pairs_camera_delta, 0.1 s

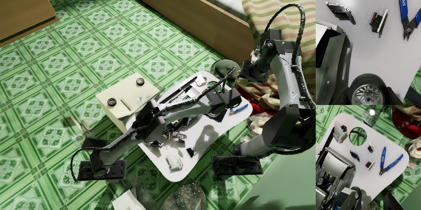R 371 -114 788, -3 20 98, 95 31 -4, 42. L 262 42 885, 23 19 96, 85 43 -29, 48. Camera 1121, -3 -51 -86

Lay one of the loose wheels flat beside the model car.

R: position x=+0 y=+0 z=+0 rotation rx=+0.1 ry=+0.0 rz=+0.0 grip=+1 | L: position x=-4 y=-2 z=+2 rotation rx=+0.4 ry=-0.7 rz=-0.2 grip=-44
